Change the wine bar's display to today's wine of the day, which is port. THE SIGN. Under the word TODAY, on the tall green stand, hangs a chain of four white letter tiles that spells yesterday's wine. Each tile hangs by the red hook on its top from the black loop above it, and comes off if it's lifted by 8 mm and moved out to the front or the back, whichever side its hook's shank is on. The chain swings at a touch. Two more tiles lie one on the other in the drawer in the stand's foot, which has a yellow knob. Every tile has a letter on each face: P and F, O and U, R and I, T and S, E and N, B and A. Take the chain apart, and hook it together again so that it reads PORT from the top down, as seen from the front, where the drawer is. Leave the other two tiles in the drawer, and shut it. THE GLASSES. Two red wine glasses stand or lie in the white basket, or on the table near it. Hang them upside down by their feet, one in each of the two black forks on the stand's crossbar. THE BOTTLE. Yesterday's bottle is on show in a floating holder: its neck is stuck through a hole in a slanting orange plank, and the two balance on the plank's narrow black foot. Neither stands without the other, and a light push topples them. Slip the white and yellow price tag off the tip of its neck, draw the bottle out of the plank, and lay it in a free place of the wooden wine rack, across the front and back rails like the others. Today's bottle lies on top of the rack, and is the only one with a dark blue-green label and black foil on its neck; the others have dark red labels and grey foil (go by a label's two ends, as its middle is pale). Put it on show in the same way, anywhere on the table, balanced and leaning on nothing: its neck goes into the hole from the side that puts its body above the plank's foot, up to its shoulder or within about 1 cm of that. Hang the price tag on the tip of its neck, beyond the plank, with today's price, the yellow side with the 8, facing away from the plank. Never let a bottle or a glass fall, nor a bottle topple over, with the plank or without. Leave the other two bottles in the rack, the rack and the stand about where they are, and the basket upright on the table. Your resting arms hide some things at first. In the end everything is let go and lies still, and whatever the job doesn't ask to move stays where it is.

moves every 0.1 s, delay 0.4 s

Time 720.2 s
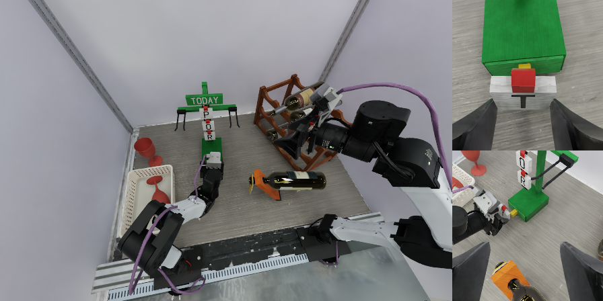C557 R541594326426526562564499577069 L484684347495531595600509503049

L504471535511500494500
L503473533510500494500
L502473529510500495490
L503472524510501495490
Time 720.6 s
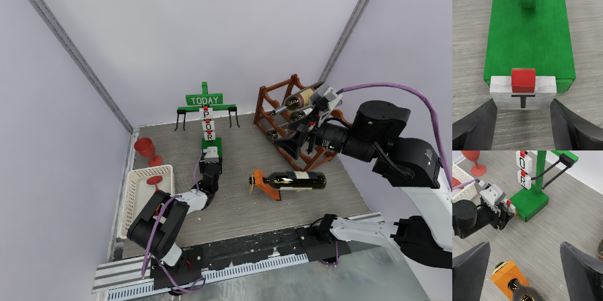C557 R541594326426526562564499577069 L482684355491530595600506507049

L502473523509501495504
L502474523509501496500
L501473526509500496500
L501473528510500496490
